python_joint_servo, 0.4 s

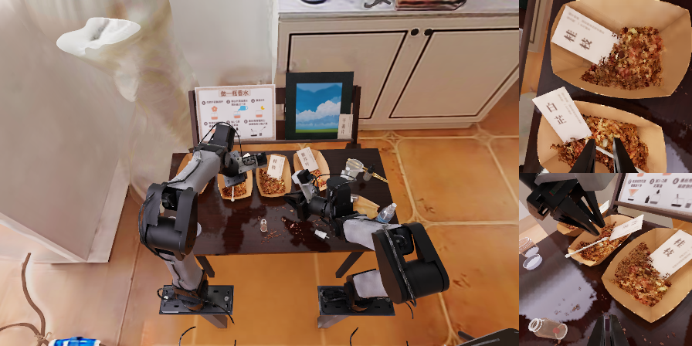R joints 14 80 21 27 -39 -6, 288 -40 89, 48 78 -40, 76 -60 -25, 6. L joints -12 98 69 -38 17 63, 373 102 87, 29 -36 -89, -95 -24 -22, 18. Camera -154 30 940, 53 2 -85, 1 -100 -2
right.servo_j([0.249, 1.389, 0.375, 0.470, -0.689, -0.105])
right.gripper.move(0.006)
left.servo_j([-0.218, 1.712, 1.212, -0.667, 0.300, 1.093])
left.gripper.move(0.018)

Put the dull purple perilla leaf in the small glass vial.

right.servo_j([0.296, 1.459, 0.258, 0.964, -0.890, -0.197])
right.gripper.move(0.002)
left.servo_j([-0.253, 1.919, 1.484, -0.983, 0.063, 1.218])
left.gripper.move(0.019)
